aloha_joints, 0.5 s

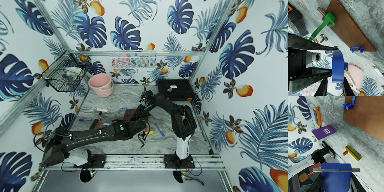R joints 27 113 86 -55 -55 24, 288 -8 136, -31 77 -56, -5 -60 -80, 44. L joints -62 91 66 -34 -44 84, 250 7 168, 78 -6 -62, -40 72 -57, 25. Camera -56 -61 808, 63 0 -78, 0 -100 0
[-1.074, 1.588, 1.148, -0.600, -0.776, 1.471, 0.26, 0.463, 1.972, 1.493, -0.966, -0.955, 0.413, 0.47]

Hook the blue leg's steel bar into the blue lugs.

[-1.071, 1.614, 1.140, -0.583, -0.772, 1.487, 0.27, 0.463, 1.972, 1.493, -0.968, -0.955, 0.413, 0.00]
